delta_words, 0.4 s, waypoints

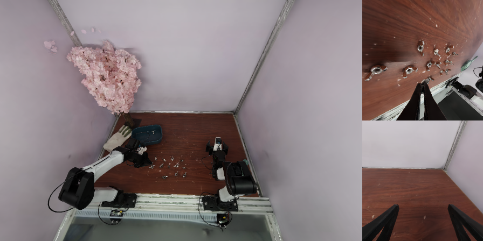R 245 820 456, 16 22 96, 99 -7 -15, 93. L -226 856 323, 56 83 2, 81 -55 22, 7. Camera 930, -1 77 63, 100 1 0

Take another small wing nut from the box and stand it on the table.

R right 0 tipaway 0 close 1 L right 23 down 17 near 32 tipaway 6 cw 7 tipright 16 close 7
